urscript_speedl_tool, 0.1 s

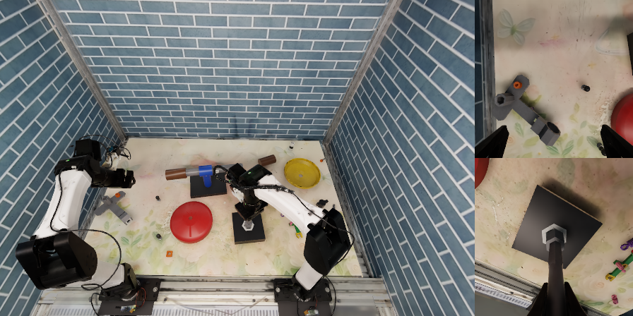R 63 756 330, 3 100 -3, 81 -1 59, 15. L -435 699 439, 1 92 40, 100 -1 0, 92. Camera 899, 1 78 63, 100 -2 0

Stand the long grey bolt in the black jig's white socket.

speedl(in_tool([0.000, 0.000, 0.000, 0.00, 0.00, 0.00]), a=5) # right
rq_move(255) # right
speedl(in_tool([0.000, 0.000, 0.000, 0.00, 0.00, 0.00]), a=5) # left
rq_move(0) # left
